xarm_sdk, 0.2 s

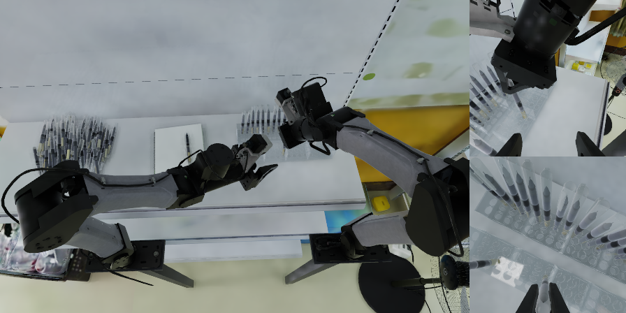R 308 -154 128, 48 25 -84, 45 -89 -1, 12. L 201 -87 171, 42 -85 -32, -90 -44 0, 49. Camera -132 -4 831, 46 0 -89, -3 -100 -2
right.set_servo_cartesian([308.0, -154.1, 128.4, -179.4, -32.8, 26.3])
right.set_gripper_position(107)
left.set_servo_cartesian([200.9, -87.3, 170.8, -179.7, -71.3, -63.9])
left.set_gripper_position(455)

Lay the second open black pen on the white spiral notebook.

right.set_servo_cartesian([307.5, -155.3, 165.3, -179.3, -32.1, 26.3])
right.set_gripper_position(0)
left.set_servo_cartesian([201.0, -87.5, 171.2, -179.7, -71.3, -63.9])
left.set_gripper_position(459)
